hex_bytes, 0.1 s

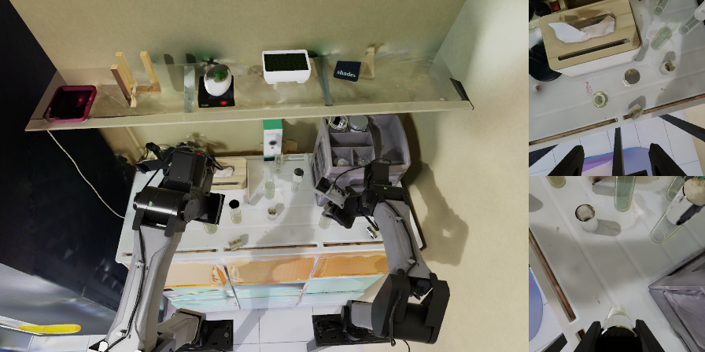R 189 790 398, -51 80 32, 48 -4 88, 31. L -138 645 337, 10 88 47, 98 0 -21, 58. Camera 903, 0 84 55, 100 0 0

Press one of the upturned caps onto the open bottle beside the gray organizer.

8008008007F480780BFFF8008008008008008005F6
